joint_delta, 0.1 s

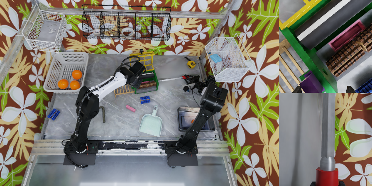R joints -29 127 68 26 -67 -115, 490 -390 69, 72 66 -20, 23 5 97, 24. L joints -42 122 109 -51 -12 -12, 402 -16 130, 45 -13 -89, -47 -88 -11, 49. Camera -161 -26 981, 49 -2 -87, 0 -100 2

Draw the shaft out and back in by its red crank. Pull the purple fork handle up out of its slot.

R496501500505499505494 L510506502566583620501
